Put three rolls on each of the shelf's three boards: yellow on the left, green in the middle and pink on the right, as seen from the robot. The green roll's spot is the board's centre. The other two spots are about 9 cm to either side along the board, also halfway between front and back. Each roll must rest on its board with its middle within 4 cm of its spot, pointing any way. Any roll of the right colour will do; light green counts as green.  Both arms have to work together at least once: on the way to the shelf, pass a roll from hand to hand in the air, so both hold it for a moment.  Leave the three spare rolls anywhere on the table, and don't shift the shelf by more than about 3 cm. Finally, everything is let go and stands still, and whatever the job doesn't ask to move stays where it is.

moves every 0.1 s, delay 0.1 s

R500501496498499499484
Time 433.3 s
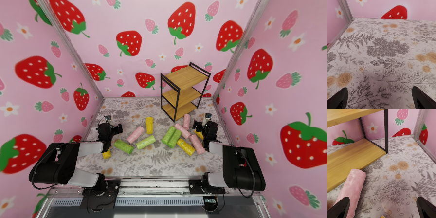C550 R575671366505542591599509490093 L407678363482547586598505518094

R500502492496498497484
R501504483491495494492
R501503475488493491500
R500505463483490490500
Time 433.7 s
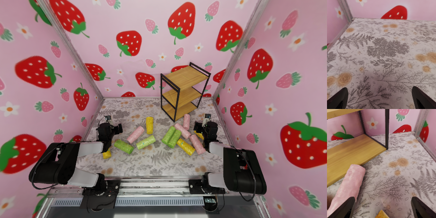C550 R575671363505547588600505492078 L407678363482547586598505518094

R498510454479487489500
R496513446476484490500
R493514441474483491500
R490512437473481493500
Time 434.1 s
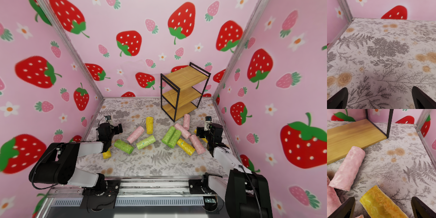C550 R576671349502561579600493503078 L407678363482547586598505518094

R487509435473481494500
R486512432473481497500
R485515430472482500500
R485518435474484502500
